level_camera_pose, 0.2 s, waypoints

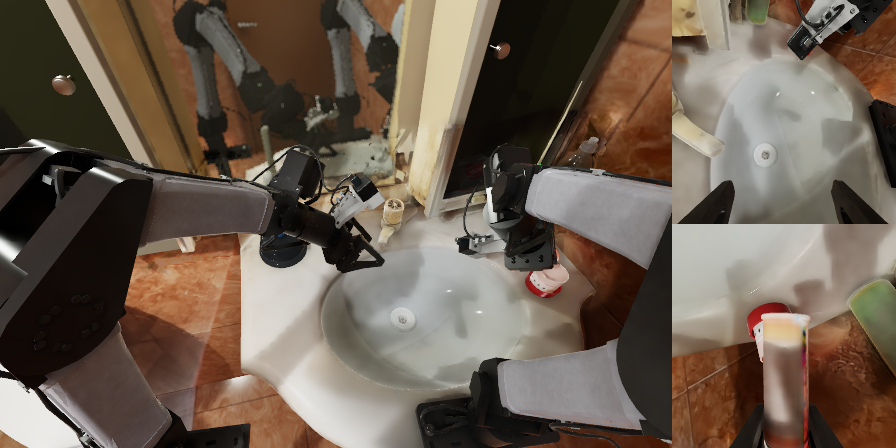R 370 442 317, 69 72 10, 19 -32 93, 29. L 65 444 333, 85 53 1, 21 -32 -93, 70. Camera 557, 0 75 66, 100 0 0
R593610329569572510519468593029 L516611333585553501521468407070

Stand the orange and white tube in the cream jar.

R603594330586552501510482598025 L516611333585553500521468408070
